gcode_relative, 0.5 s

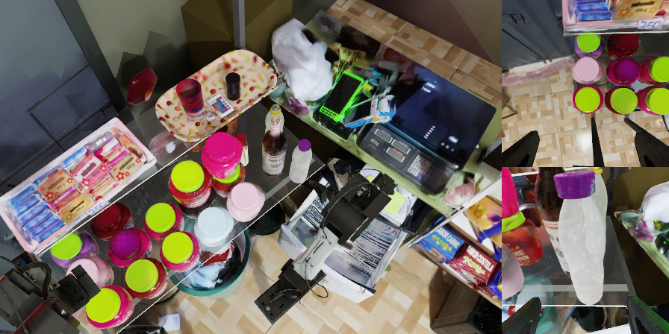R 190 -487 153, 96 5 -27, 5 -100 -4, 84. L 276 236 407, 49 1 -87, 1 -100 -1, 92. Camera -69 16 1231, 35 -29 -89, -64 -77 0

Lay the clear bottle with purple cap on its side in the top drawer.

T1 G91 G1 X-0.6 Y-0.3 Z-0.1 A0.0 B0.1 C0.1 S85.1
